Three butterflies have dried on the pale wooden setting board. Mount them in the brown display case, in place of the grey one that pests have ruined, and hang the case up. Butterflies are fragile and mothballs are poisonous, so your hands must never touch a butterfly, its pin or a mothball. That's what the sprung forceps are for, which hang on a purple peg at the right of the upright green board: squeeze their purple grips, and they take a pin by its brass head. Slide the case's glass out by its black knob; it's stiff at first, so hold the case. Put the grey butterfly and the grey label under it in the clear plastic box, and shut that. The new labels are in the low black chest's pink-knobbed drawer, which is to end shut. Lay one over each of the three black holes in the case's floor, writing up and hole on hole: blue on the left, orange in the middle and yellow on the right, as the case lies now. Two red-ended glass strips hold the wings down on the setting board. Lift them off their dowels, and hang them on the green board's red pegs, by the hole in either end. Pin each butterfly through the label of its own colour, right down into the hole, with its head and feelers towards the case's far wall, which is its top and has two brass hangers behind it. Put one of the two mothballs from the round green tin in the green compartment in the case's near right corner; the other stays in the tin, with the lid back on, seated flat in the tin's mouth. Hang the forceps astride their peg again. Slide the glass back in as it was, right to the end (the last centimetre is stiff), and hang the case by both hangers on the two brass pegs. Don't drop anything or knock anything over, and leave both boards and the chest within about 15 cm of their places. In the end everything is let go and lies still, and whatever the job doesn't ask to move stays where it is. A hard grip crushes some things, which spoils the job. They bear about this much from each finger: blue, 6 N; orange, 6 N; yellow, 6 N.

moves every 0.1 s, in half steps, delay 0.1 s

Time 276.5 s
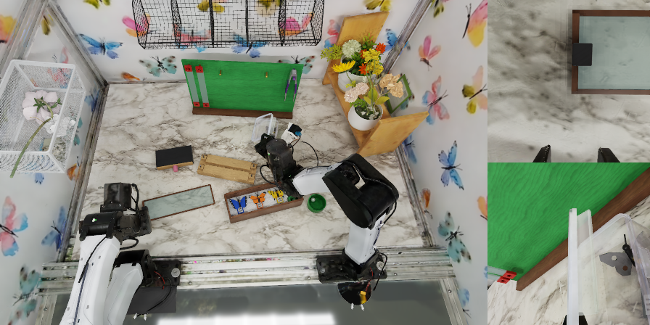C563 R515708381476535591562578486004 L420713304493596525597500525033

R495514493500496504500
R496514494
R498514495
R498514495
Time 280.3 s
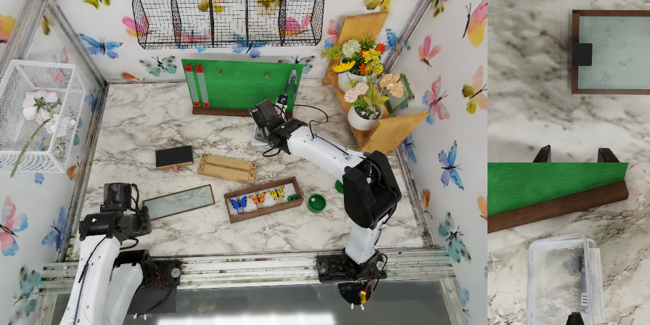C563 R522701382507581558597508477000 L420713304493596525597500525033

R508506529488490479500
R505514521496494489500
R503522513504498496500
R498528517509500500500
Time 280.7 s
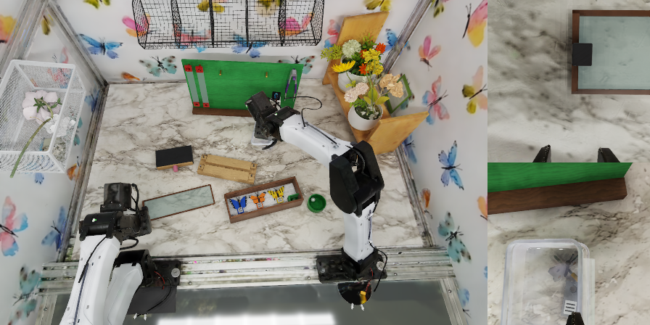C563 R523707382512585551598497482000 L420713304493596525597500525033

R496532522512502504500
R493526528515504505500
R490508533518504509500
R488498532518504509500
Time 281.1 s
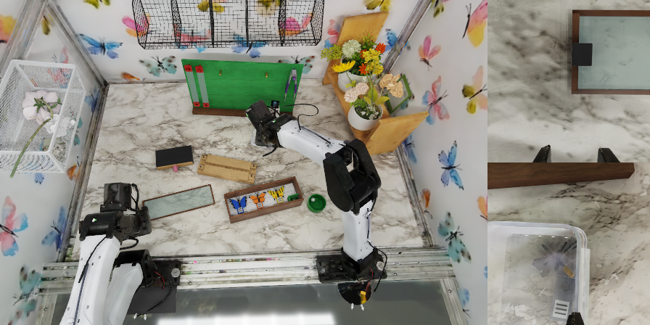C563 R524714382513585550598496482000 L420713304493596525597500525033

R493506523513504506500
R496508518509502504500
R497512510504502504500
R500516504499502502500
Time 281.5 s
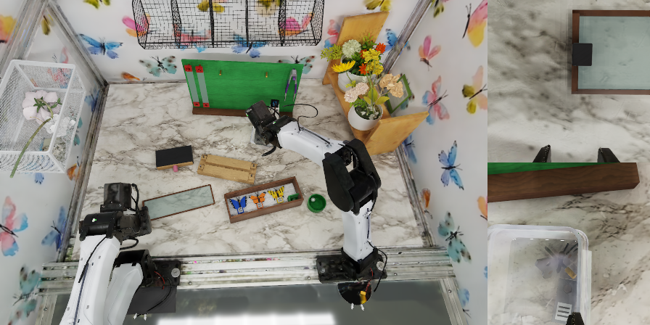C563 R523714384512584553598498482000 L420713304493596525597500525033

R503518499
R503522495494502499500
R504526491492502498500
R504526491491500500500
R504526491491502500500
R504526491492502498500
R506526492492502498500
R506526492492502498500
R506526492492502498500
R504526491492502498500
R504524491492502498500
R504524491492500498500
R506524492492500498500
R504524491492500498500
R504524491492502498500
R506524492492502498500
R504524491492502498500
R504516500498502499500
R503506508504504502500
R501488512506504501500
R498472517510504503500
R499446515509504504500
R500420513509502504500
R509404504509500504500
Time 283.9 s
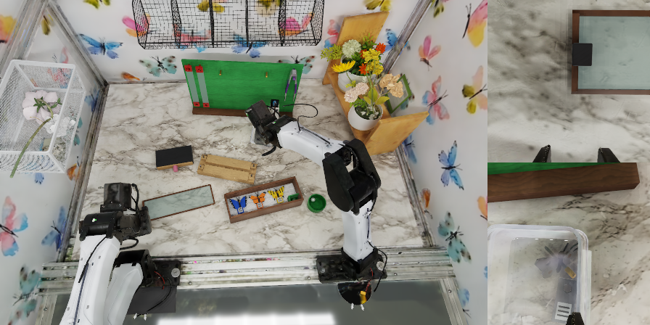C563 R524714382513585550598496482000 L420713304493596525597500525033

R514388503515498510500
R532392489515496510500
R547392477516494513500
R543408481517494511500
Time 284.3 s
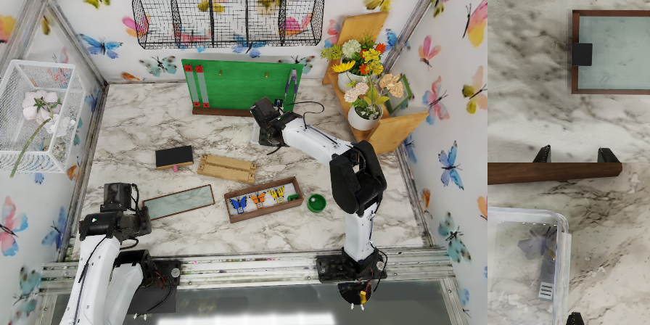C563 R529709377512588546599495484000 L420713304493596525597500525033

R542428479515492510538
R540442478514490507538
R549448469512488508525
R552444472515490510500
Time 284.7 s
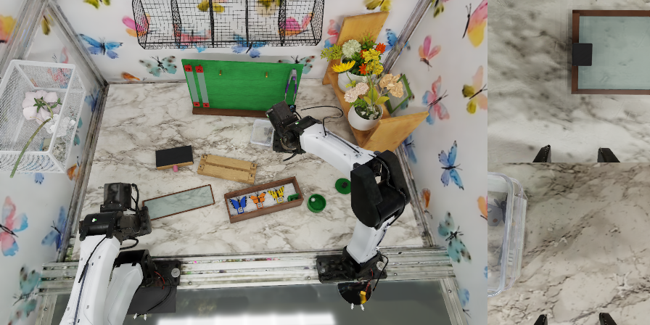C563 R539709368511591540599493489037 L420713304493596525597500525033

R552442477518490509500
R549448478520488510500
R527446496522490509500
R529450496522490509500
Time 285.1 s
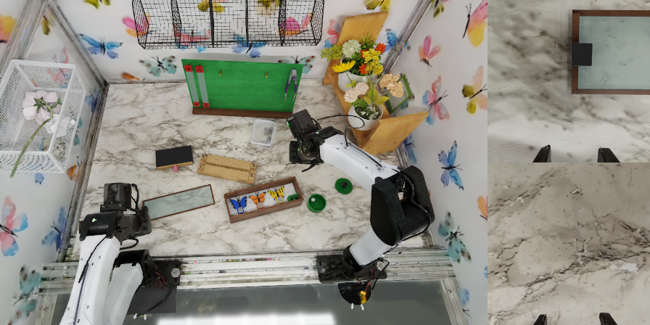C563 R550710358509593535600494493037 L420713304493596525597500525033

R532452494523490507500
R547460479521490506500
R534454495523494507500
R533456501524494505500
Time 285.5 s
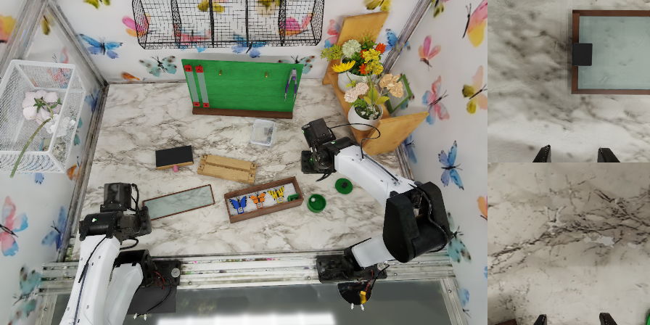C563 R558711350506594532600495496037 L420713304493596525597500525033

R537462498524492505500
R552470481521492504500
R538462496523494503500
R538462504523496503500
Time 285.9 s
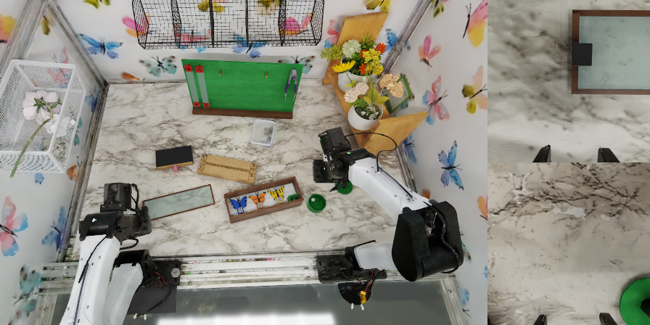C563 R566712343504595531600496498037 L420713304493596525597500525033

R545470505521498502500
R556476499517502502500
R545472509520500501500
R535468520520500501500
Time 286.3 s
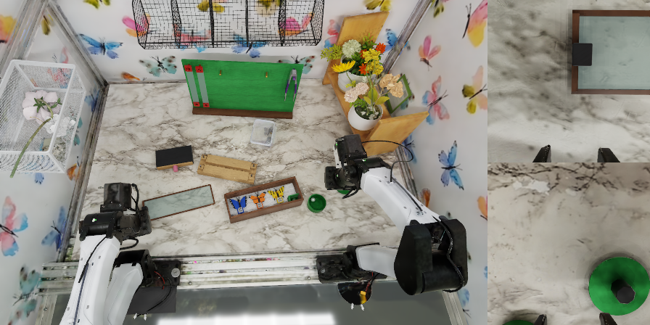C563 R574714338504596528600497495037 L420713304493596525597500525033

R531470522520500501500
R533470523520502501500
R529470523521502499500
R523470525521502499500
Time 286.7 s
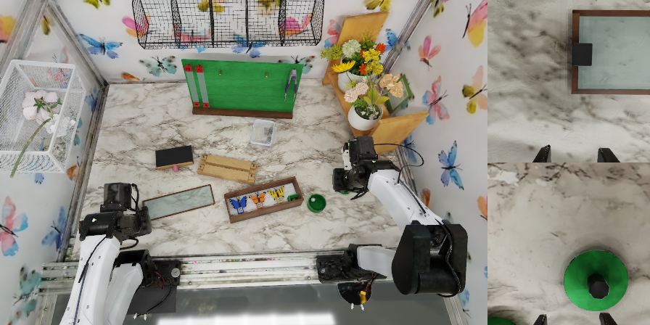C563 R579716337503596526600499493037 L420713304493596525597500525033

R517468529521500497500
R518466531521502497500
R518468531521502497500
R521470530519504498500
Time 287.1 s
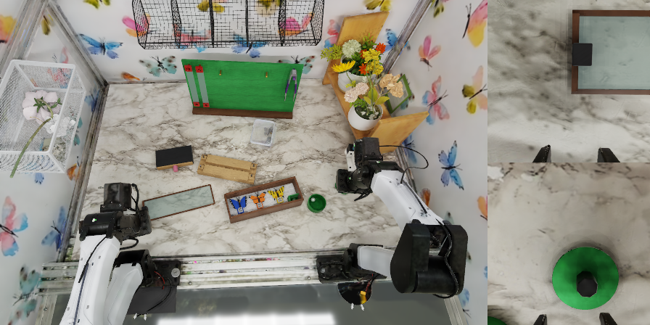C563 R581716336502597526600500492037 L420713304493596525597500525033

R521472530519502498500
R516472530520502496500
R511470532520500496500
R506470532520500496500
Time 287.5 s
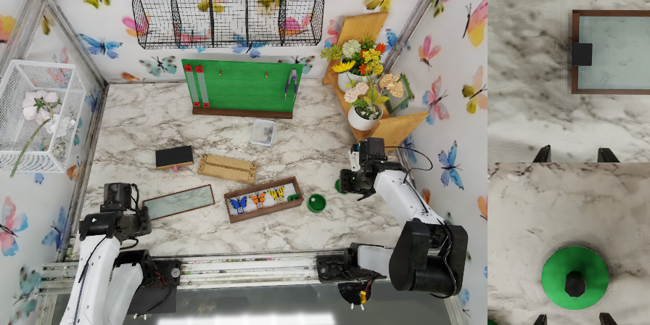C563 R582716336502597525600501490037 L420713304493596525597500525033

R506470532520500496500
R509470531521500495500
R509470531521500495500
R509470531521500495500
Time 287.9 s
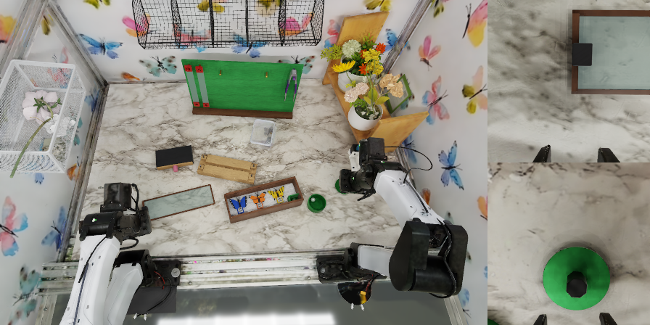C563 R582716336502596526600501491037 L420713304493596525597500525033

R507474526516500495500
R506480519511500496500
R504488511505502498500
R503492508
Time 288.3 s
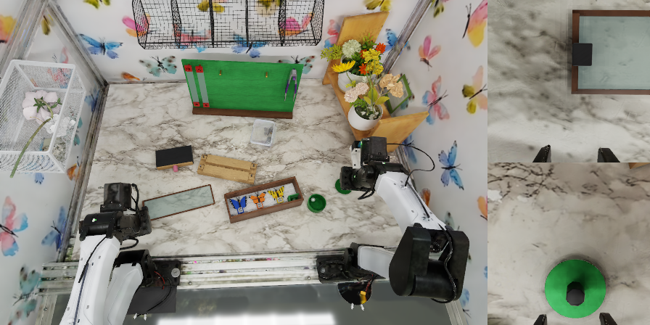C563 R583714339502595532600501491037 L420713304493596525597500525033

R504492506
R502492505
R502494505
R501496503
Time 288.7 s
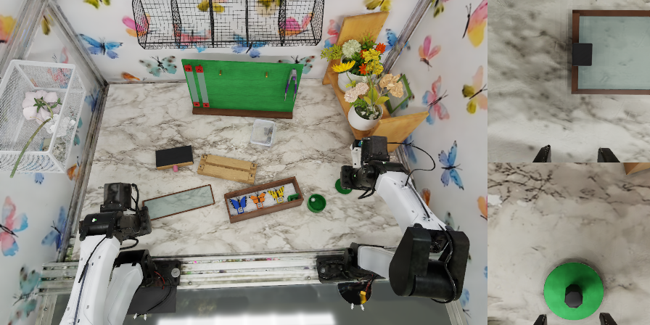C563 R583713340503594533600500491037 L420713304493596525597500525033

hold
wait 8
R501514498
R500526500
R500538500
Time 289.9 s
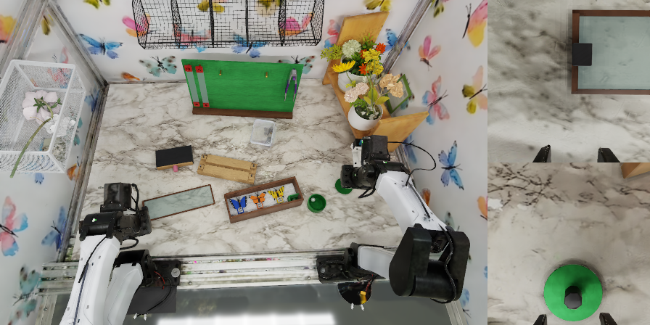C563 R583713340503594534600500490037 L420713304493596525597500525033

R499548497
R499546493
R500540496
R501534498
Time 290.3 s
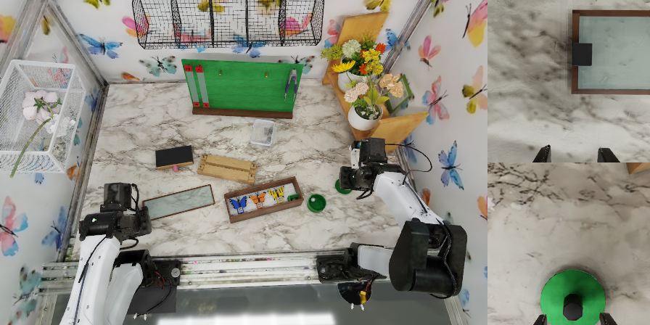C563 R583717341503594534600500490037 L420713304493596525597500525033

R500536496
R499538493
R497538492
R497534492
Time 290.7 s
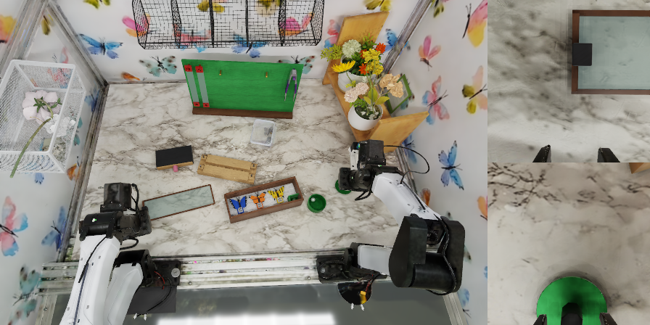C563 R584720341503594534599500490037 L420713304493596525597500525033

R497528492
R497522492
R498520490
R496520489
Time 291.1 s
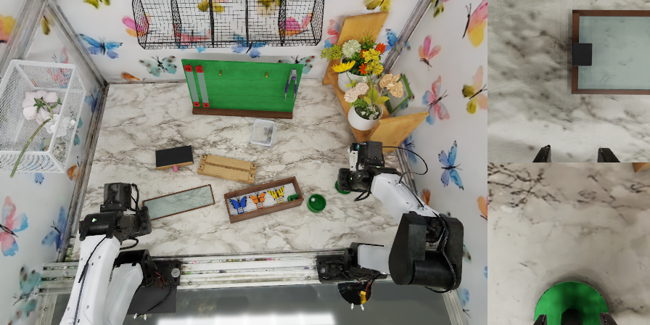C563 R584721342504594535599500490037 L420713304493596525597500525033

R497522487
R496518489
R498510495
hold
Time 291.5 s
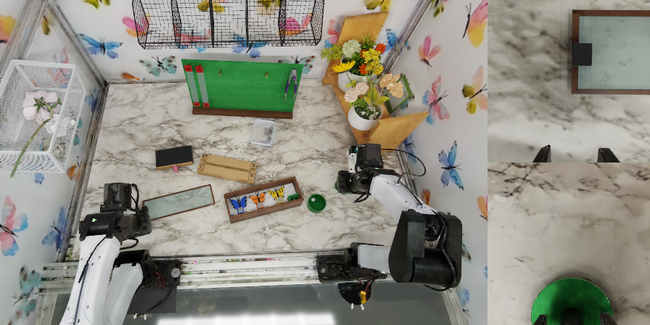C563 R584723340503594533599500490037 L420713304493596525597500525033

hold
hold
hold
hold
R499502497500500500471
